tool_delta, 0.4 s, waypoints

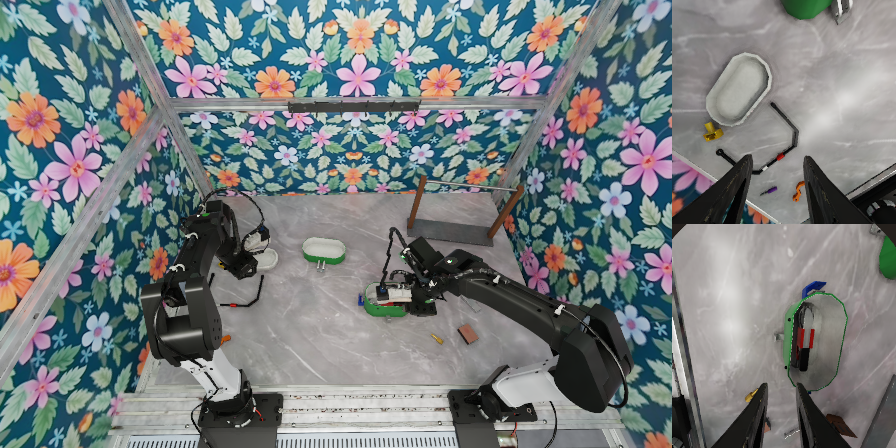R 182 768 340, -24 97 9, -3 -10 99, 30. L -263 761 451, 16 97 15, 71 -1 -71, 51. Camera 888, -1 78 63, 100 1 0

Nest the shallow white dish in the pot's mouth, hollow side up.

R451421458480497477501 L523450536490504545521
